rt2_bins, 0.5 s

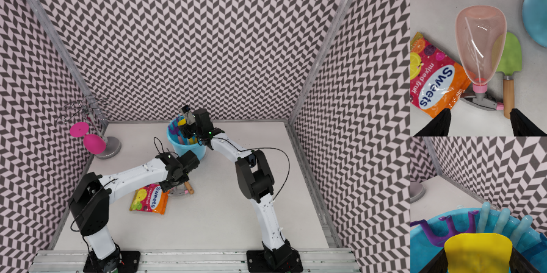R 554 51 187, 68 60 -42, 67 -74 1, 67. L 288 95 109, 34 21 -92, 51 -86 -1, 70. Camera -107 -58 881, 64 1 -77, 0 -100 -1

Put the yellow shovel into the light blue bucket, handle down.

0 128 129 126 128 128 128 33 137 132 110 128 128 128 63
